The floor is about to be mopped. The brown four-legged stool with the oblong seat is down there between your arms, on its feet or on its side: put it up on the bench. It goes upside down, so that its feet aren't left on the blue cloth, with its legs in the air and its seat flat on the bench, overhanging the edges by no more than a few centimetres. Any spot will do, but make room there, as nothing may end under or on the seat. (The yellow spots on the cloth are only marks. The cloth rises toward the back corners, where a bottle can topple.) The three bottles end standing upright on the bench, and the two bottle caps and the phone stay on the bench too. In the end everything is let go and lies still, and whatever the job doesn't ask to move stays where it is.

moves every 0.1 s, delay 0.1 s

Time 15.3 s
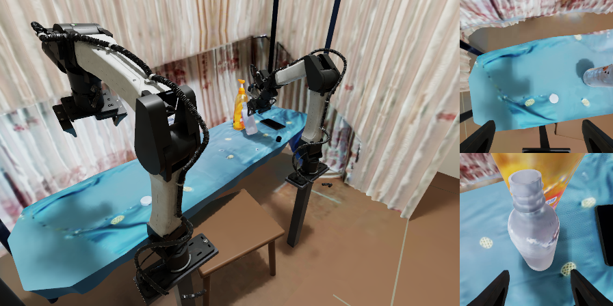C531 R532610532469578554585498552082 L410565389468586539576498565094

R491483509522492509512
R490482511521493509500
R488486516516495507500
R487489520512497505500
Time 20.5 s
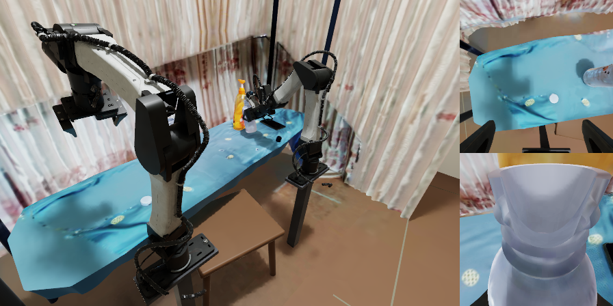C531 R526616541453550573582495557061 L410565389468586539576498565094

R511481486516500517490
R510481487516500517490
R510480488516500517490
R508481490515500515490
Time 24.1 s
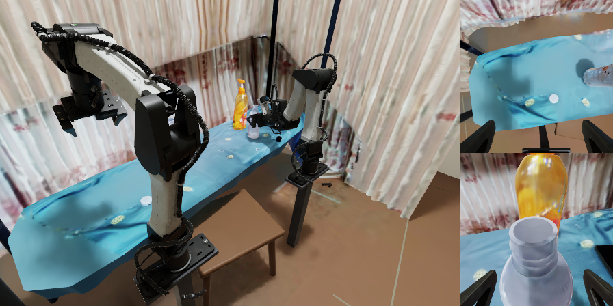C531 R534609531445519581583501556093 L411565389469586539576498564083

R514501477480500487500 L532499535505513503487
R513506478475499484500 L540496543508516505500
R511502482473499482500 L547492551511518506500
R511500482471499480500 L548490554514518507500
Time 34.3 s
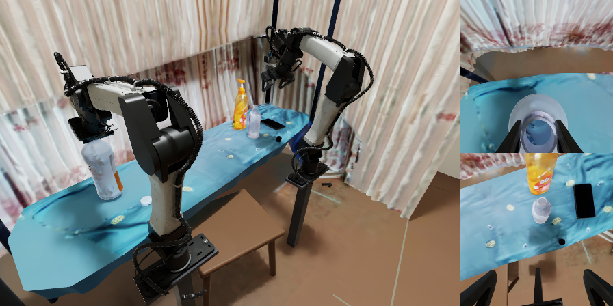C531 R547567502474585545586500550093 L393581407449571548568500573036

L504499496
L503499497
L503499497
L503499498
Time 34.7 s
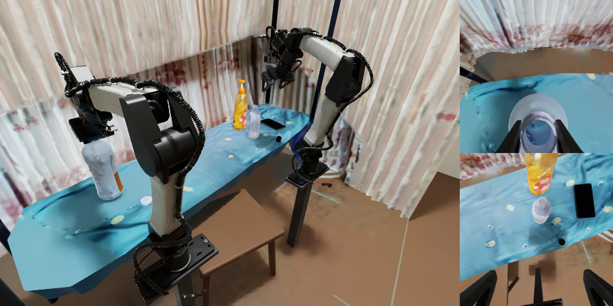C531 R547567502474586545586500550093 L394581406448571548568500573036

L503499497
L503499497
L503499497
L503499497
L503499497
L503499497
L503499498
L503499498
L502499498
L502499497
L502499497
L502499498
L502499498
L503499498
L504503497498500498535
L505506496497500497535
L512497489497500497530
L519489482497500496500
L534479472493502497500
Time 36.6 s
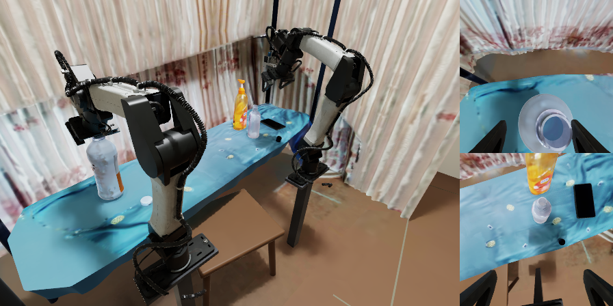C531 R547567502474586545586500550093 L395578406447569550568500573070

L546472466489504497500
L554487470478512499514
L559509476466519501514
L556536482456523502508
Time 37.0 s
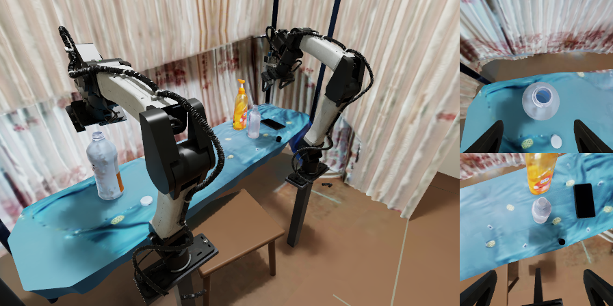C531 R547567502474586545586500550093 L408566401446567551574509566083

L549548482451523504500
L541549480451523507500
L537551479450523508500
L534555478449523509500
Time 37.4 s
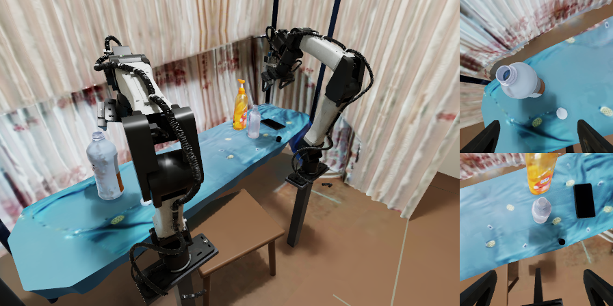C531 R547567502474586545586500550093 L423574402451577541586535537084

L532556478448523511500
L531554476448524513500
L530551475449524515500
L528548474450524516500
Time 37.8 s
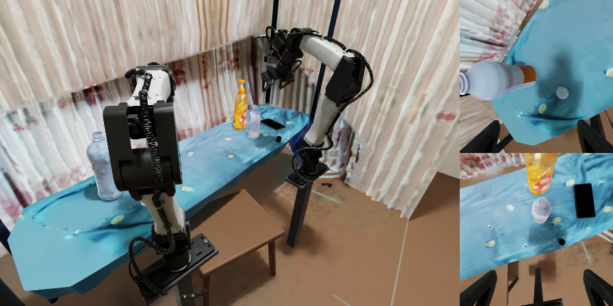C531 R547567502474586545586500550093 L436587402451583525585552496084

L527545473451524518500
L526543472451525520500
L525540471452526521500
L523537469452526522500
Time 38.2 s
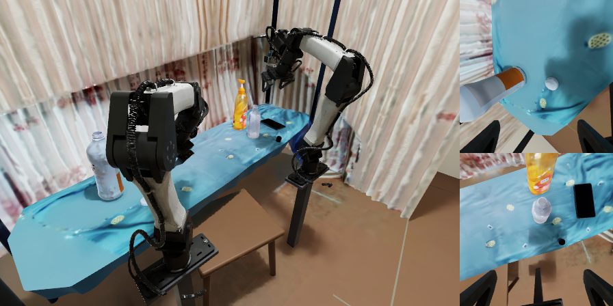C531 R547567502474586545586500550093 L449601402444582514571556456084

L521534468453526524500
L521532467453527525500
L520529467453528527500
L518526466454529528500
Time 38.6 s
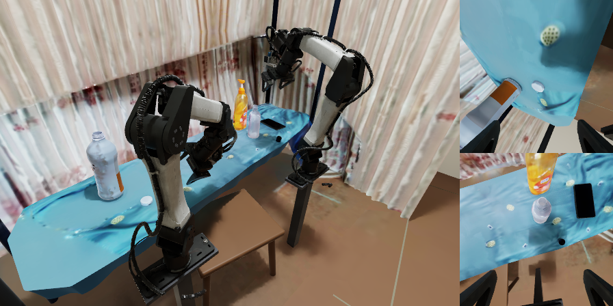C531 R547567502474586545586500550093 L462614400435575507545546423084

L516524466455530529500
L514521465455530530500
L514520466456531531500
L513518466457531533500
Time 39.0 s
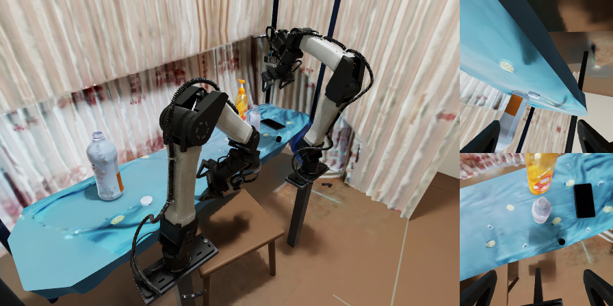C531 R547567502474586545586500550093 L474626396425565510510526404084

L513517467458531533500
L513517468459531534500
L515516470460531534500
L518516472461531533500
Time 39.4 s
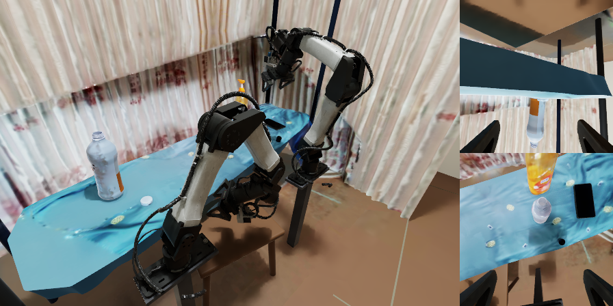C531 R547567502474586545586500550093 L482636389417553518478499402084

L521516474462530533500
L519516473463530534500
L517516472464530536500
L515515472464530538500
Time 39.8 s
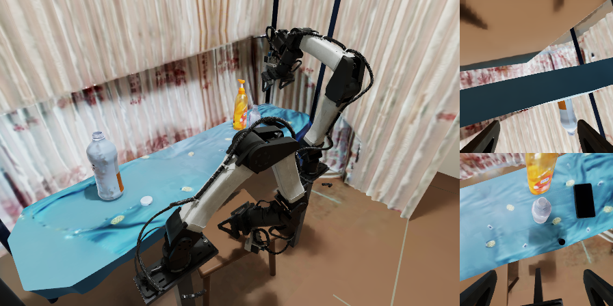C531 R547567502474586545586500550093 L496649383418544537446466423084

L514516473465530540500
L513516474467530542500
L511516475468531543500
L509516478470532545500
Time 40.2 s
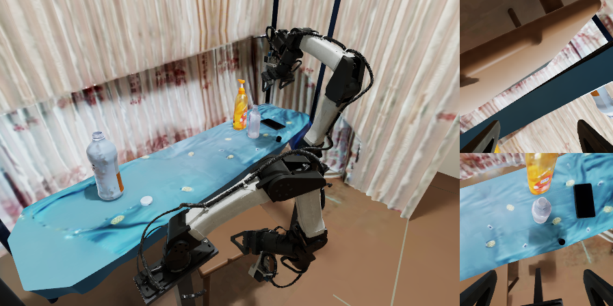C531 R547567502474586545586500550093 L508661376426541554434439455084

L507516481472532547500
L505518488474533549500
L502519494477533551500
L496516503481531551500
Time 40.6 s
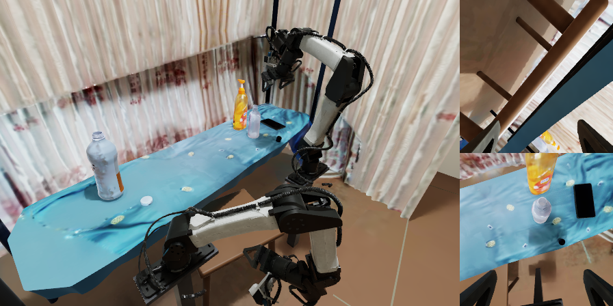C531 R547567502474586545586500550093 L518674370437539567442419492084

L491514509485529550500
L483506517490524547500
L479500522495520544500
L478491518498514538500
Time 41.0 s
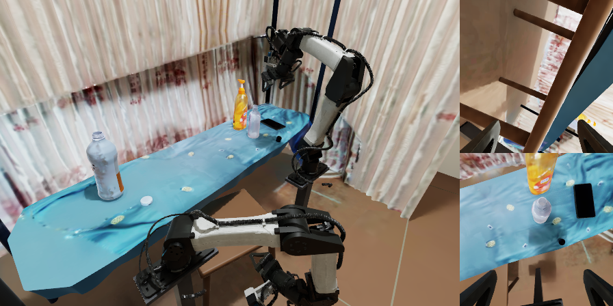C531 R547567502474586545586500550093 L521683372446533577462408513084

L479486512499510532500
L481482508500507528500
L480482506500505526500
L479482505501504526500
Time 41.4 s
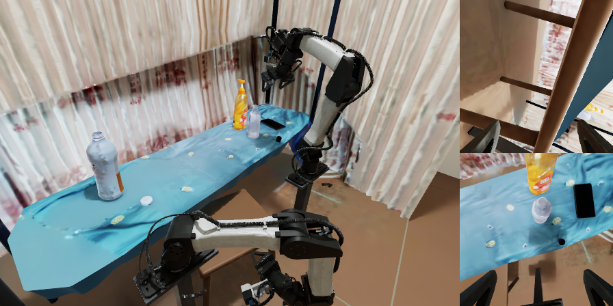C531 R547567502474586545586500550093 L521684374449530580469406515084

L479482505501503526500
L478482505501503526500
L477482504501503526500
L476482504501503526500
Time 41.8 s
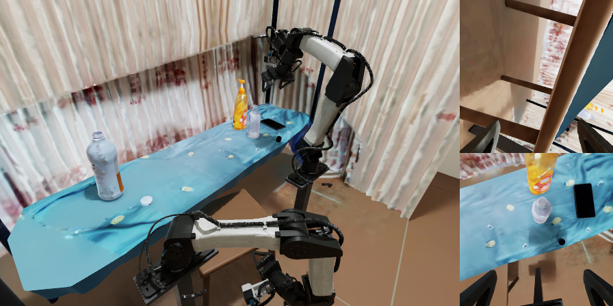C531 R547567502474586545586500550093 L522684374449531580468407515084

L476482504501503527500
L475482505501503527500
L476482504501503526500
L475482504501503527500
L475482504501503527500
L475482504501503526500
L476482504501503526500
L475482504501503527500
L475482504501503527500
L475482504501503526500
L475482504501503527500
L475482504501503527500
L475482504501503527500
L475482504501503527500
L475482504501503527500
L477480504500502525500
L482477503500502523500
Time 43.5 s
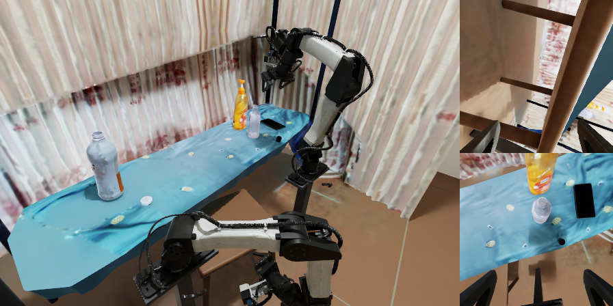C531 R547567502474586545586500550093 L519686375449527581474405515084

L488474502500501520500
L488474502501501519500
L487474501501500519500
L487474501501500518500
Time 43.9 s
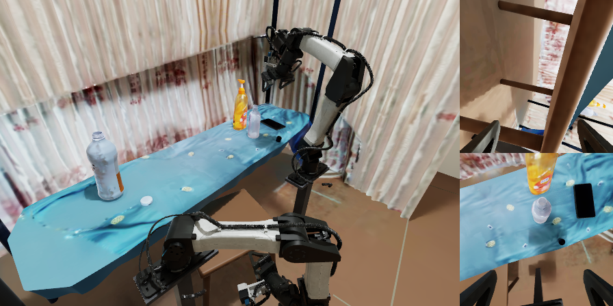C531 R547567502474586545586500550093 L519686375449527582475404516084

L487474501501500518500
L488475501501500518500
L488475501501500518500
L487475501501500518500
L488475501501500518500
L488475501501500518500
L488475501501500518500
L488475501501500518500
L488475501501500517500
L488476501501500516500
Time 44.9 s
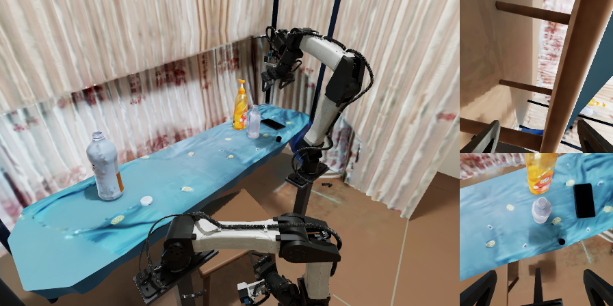C531 R547567502474586545586500550093 L519685375449526582477404516084

L489477501500500516500
L489477501500499516500
L489477501501500516500
L489477501501499515500
L489477501501499515500
L489478501501499515500
L489478500501499515500
L489478500501500515500
L489478500501499515500
L489478501501499515500
L489478500501500515500
L490478500501500515500
L488471501501499519500
L486464501501499524500
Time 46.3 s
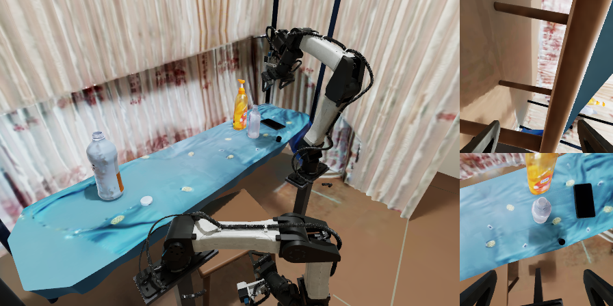C531 R547567502474586545586500550093 L518685375449525582478404516084

L485461501501500526500
L486460500501500527500
L488464500501500523500
L489468500501499521500
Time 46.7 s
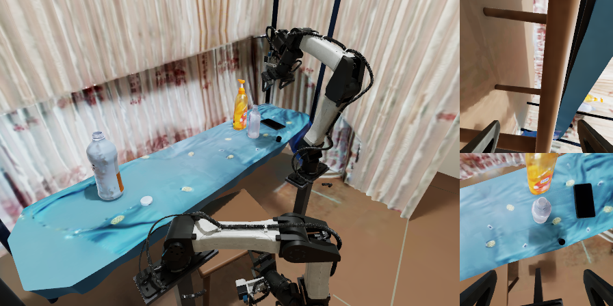C531 R547567502474586545586500550093 L517681375447520582487402515084

L491472500501499518500
L491474500501499517500
L492475500501500516500
L492476500501499516500
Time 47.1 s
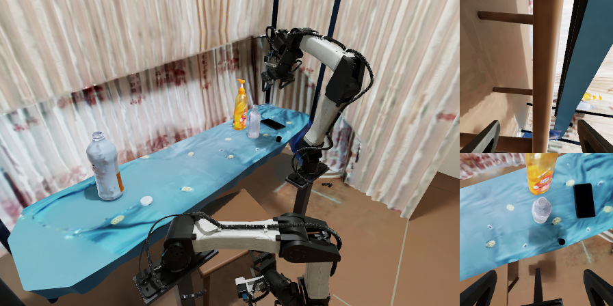C531 R547567502474586545586500550093 L516680375446518582490402515084

L492476500501499516500
L492476500501499516500
L492476500501499515500
L492477500501499515500
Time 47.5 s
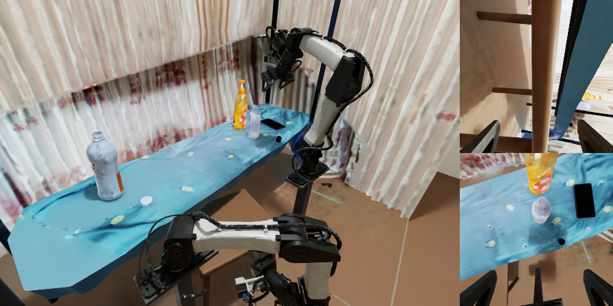C531 R547567502474586545586500550093 L516679375446517582491402515084

L493478500501500514500
L493479500500500514500
L493479500500499513500
L493479500500499513500
L493479500501499513500
L493479500501499513500
L493479500500499513500
L493479500500499513500
L493479500501499513500
L493479500500499513500
L493479500500499513500
L493479500500499513500
L493479500501499513500
L493479500501499513500
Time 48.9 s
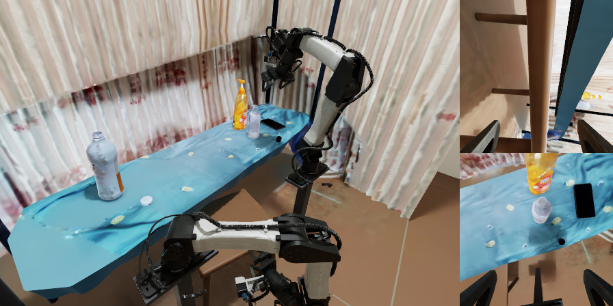C531 R547567502474586545586500550093 L516679375446517582492401515084

L494480500500499513500
L494482500500500512500
L494482500500500511500
L494482500500499511500
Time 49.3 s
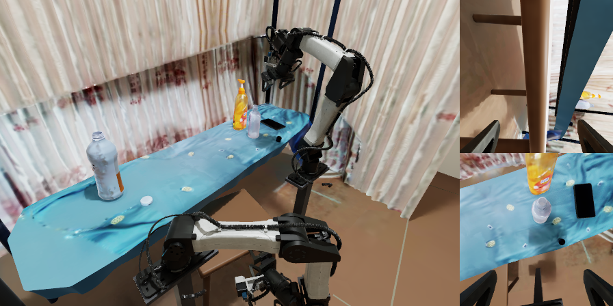C531 R547567502474586545586500550093 L516678375446516582494401515084

L489486509502500511482
L484490518504500510482
L478492527506500511490
L476493531508500511500
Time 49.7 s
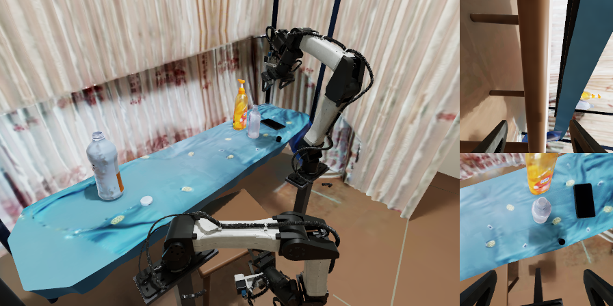C531 R547567502474586545586500550093 L514679380444514582495401513067

L478491528508502511500
L483487524507503511500
L491483514505504510460
L497482507503503510460
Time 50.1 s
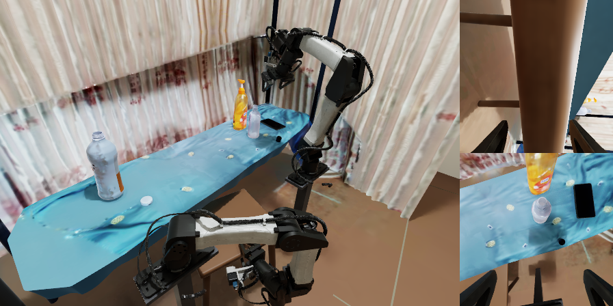C531 R547567502474586545586500550093 L508681388443507582498400506047

L499483502502502509460
L498485501501501509472
L496486499500501510475
L497486499499501510475
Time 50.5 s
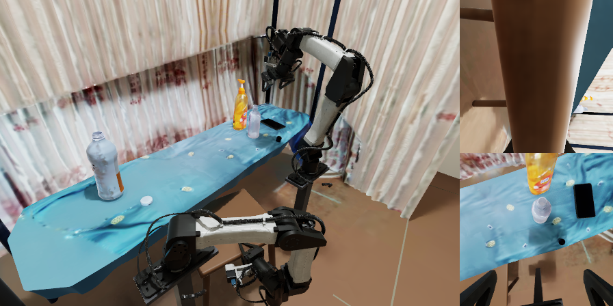C531 R547567502474586545586500550093 L508680389444505583498400504026

L497486499499501510475
L498486499499501509490
L498486500499501509490
L498486500499501509490
L498486500499501509490
L499486499499501509490
L499486499499501509490
L498486500499501509490
L498486500499500509490
L498486500499500509490
L499486500499501509490
L499486500499501509490
L499486500499501509490
L499486500499501509490
L499486500499501509490
L499487500499501509490
L499476500499500513490
L499465499498500518490
L501453499496499520490
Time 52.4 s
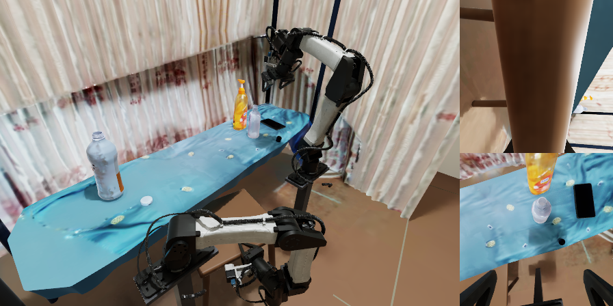C531 R547567502474586545586500550093 L507679389445504583498400504026

L503441497493497523490
L509425498491497524490
L516412498489497525490
L516403496487495522490
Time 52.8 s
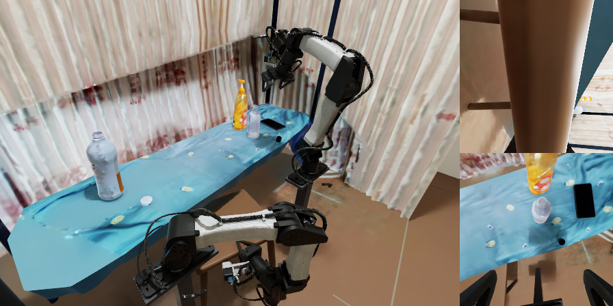C531 R547567502474586545586500550093 L506674388444508582496400508025

L513397494487494520490
L507390491490493518490
L501388489492492518490
L499391487492491514490
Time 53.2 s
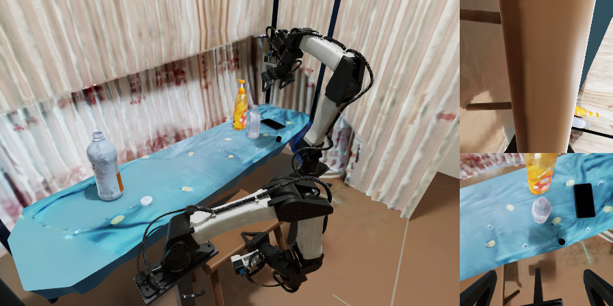C531 R547567502474586545586500550093 L511662384436529571477404518025

L498392485490490511490
L505395484489488504490
L509397484489487498490
L506400484488486495490
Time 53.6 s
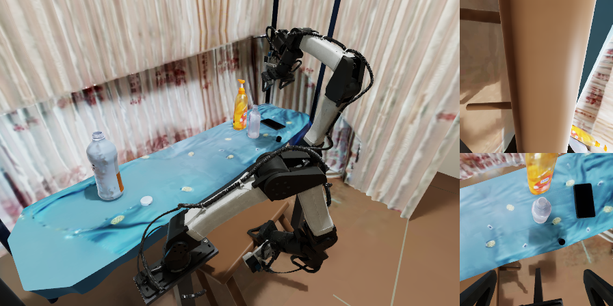C531 R547567502474586545586500550093 L518653376435556551449418525025

L500401484489486494490
L487400484488486494490
L476402482487484493490
L466403479486484491490
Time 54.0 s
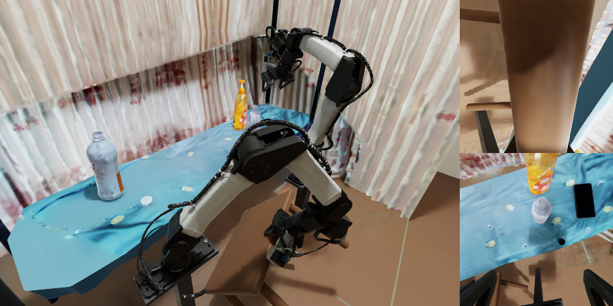C531 R547567502474586545586500550093 L529643368450583526421444526025

L459406475485484489490
L459406475485486483490
L465408475486486476490
L473409478488487468490
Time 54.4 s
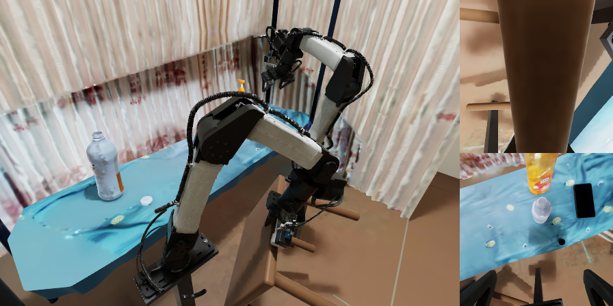C531 R547567502474586545586500550093 L524624361468595505407468520025

L483411480490487461490
L490412483493488454490
L496412485495489449490
L500404489499489444490
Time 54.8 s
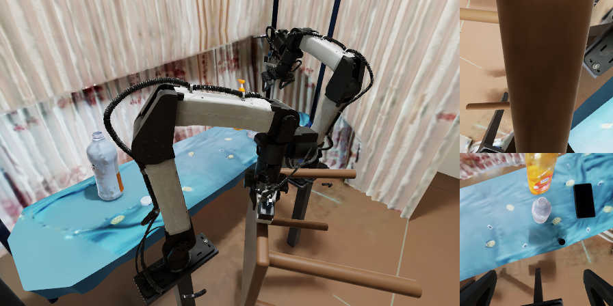C531 R547567502474586545586500550093 L514603358498600496400498508025

L506394493502489439490
L509387500508488436490
L512377506514487433490
L516374516522484433490
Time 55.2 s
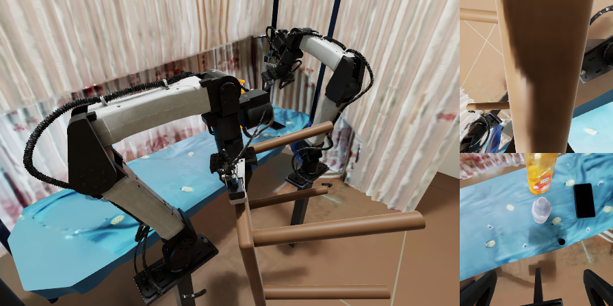C531 R547567502474586545586500550093 L501588356523597499403523491025

L518372524528481433490
L515386529529477442490
L510399532528474451490
L512410544526472460490
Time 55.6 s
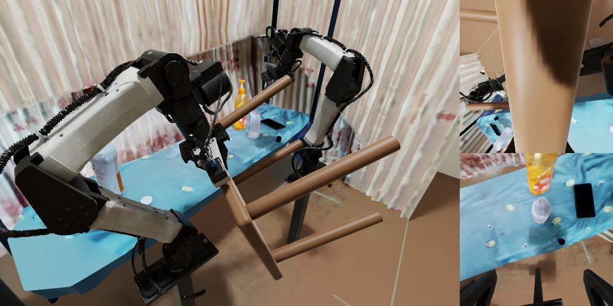C531 R547567502474586545586500550093 L491576359537591517415541467025

L511418555526469467490
L507418561527468471490
L504419563528467474490
L501415566531468475490
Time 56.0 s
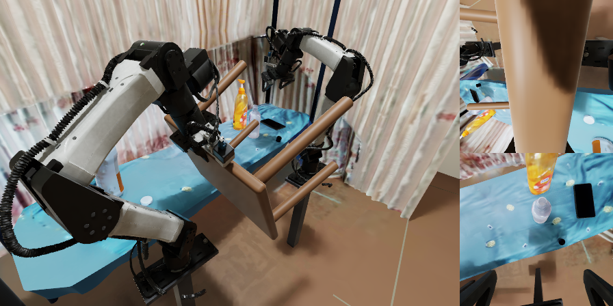C531 R547567502474586545586500550093 L486573369528592528430540441025

L498411570533466476490
L496408576535465478490
L493407581536464480490
L490408585538464482490
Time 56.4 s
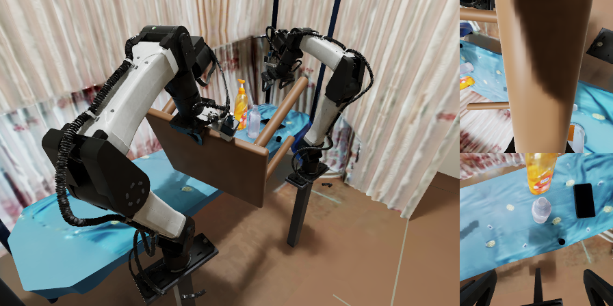C531 R547567502474586545586500550093 L480568386513593535459537417025

L486408587539463484490
L483409589542462486490
L479408591544461488490
L475409590546459490490
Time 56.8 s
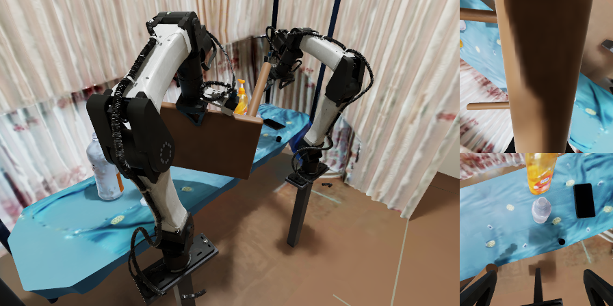C531 R547567502474586545586500550093 L475564405499593536489535407025

L471408590548458492490
L469400596556457492490
L466391601564456492490
L464392598567456494490
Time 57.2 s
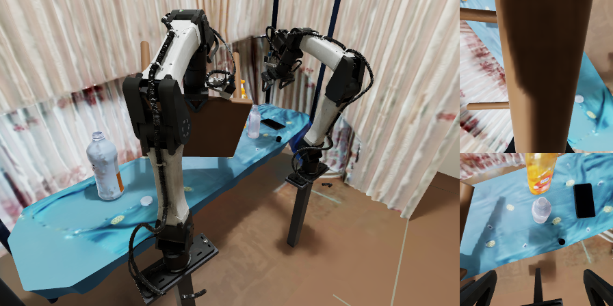C531 R547567502474586545586500550093 L470563426485591538520540411025

L462390598570455495490
L463405592568459500490
L465417589566462504490
L469406571569468505490
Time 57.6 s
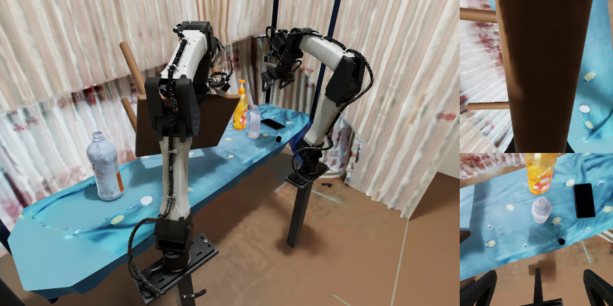C531 R547567502474586545586500550093 L466569442472589537542546422025

L471396559572472507490
L474400552570476508490
L478403547570478508490
L480406545570480509490
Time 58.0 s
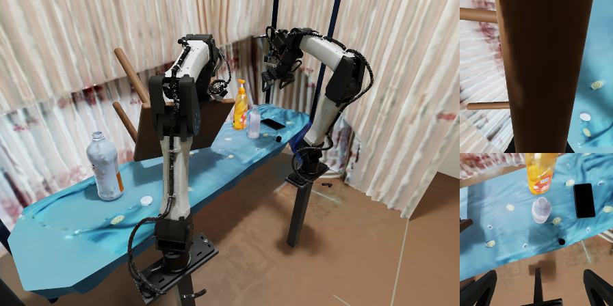C531 R547567502474586545586500550093 L464576446468588535547547426025

L482410542570481509490
L484414539569482509490
L486418535567483508490
L489423531563485507490
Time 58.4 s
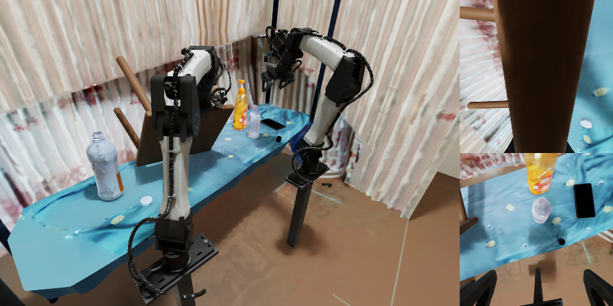C531 R547567502474586545586500550093 L464582448465586537548550428025

L490430529557487506490
L493437527549489504490
L496441528541492502490
L501449527530494499490
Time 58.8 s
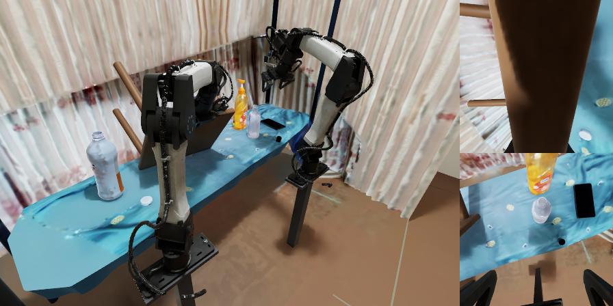C531 R547567502474586545586500550093 L465587445463581544548558434025

L505462522522497496490
L509478517512499494490
L513494511503501493490
L513493512503502493490
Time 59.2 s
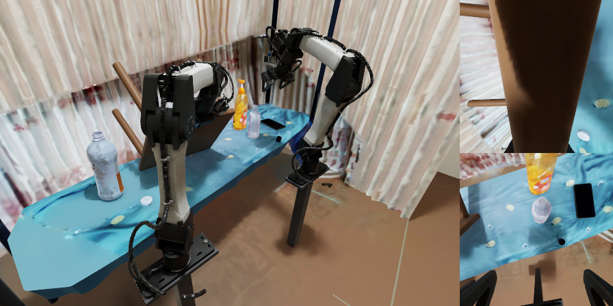C531 R547567502474586545586500550093 L465587445462582544550558436025

L513492514504502494490
L512492513505503494490
L512492512505503494490
L512492512505503494490
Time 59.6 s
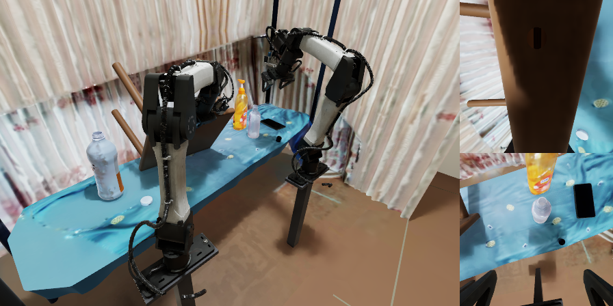C531 R547567502474586545586500550093 L465587445462582543551557435025

L512492513505503494490
L512492512505503494490
L512492512505503494490
L512492512505503494490
L512492513505503494490
L512492513505503494490
L511492512505503494490
L511492512505503494490
L511492512505503494490
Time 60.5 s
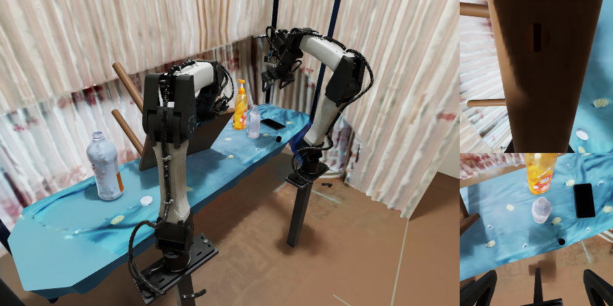C531 R547567502474586545586500550093 L465587445462582543551557435025

L511492512505503494490
L511492512505503494490
L511492512505503494490
L511493511505503494490
L511493511505503494490
L511493511505503494490
